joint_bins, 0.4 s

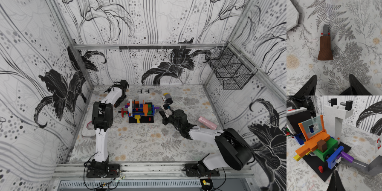R joints 32 84 31 32 -7 -2, 336 -68 142, 72 60 -35, 64 -77 -1, 0. L joints -12 128 109 -59 -18 -66, 488 265 82, 28 29 -92, 82 -57 7, 54. Camera -129 58 895, 64 0 -77, -1 -100 -1

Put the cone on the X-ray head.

128 128 128 128 128 128 0 128 129 129 128 127 128 147
